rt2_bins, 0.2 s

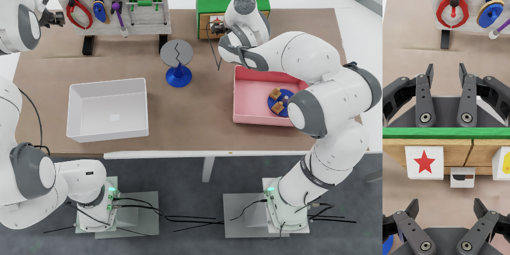R 644 -163 157, 46 4 -89, 6 -100 -1, 88. L 527 482 343, 49 4 -87, 8 -100 0, 44. Camera -192 -12 1110, 38 1 -92, 0 -100 -1

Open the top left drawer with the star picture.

0 128 145 126 128 128 129 1 128 128 128 128 128 128 128
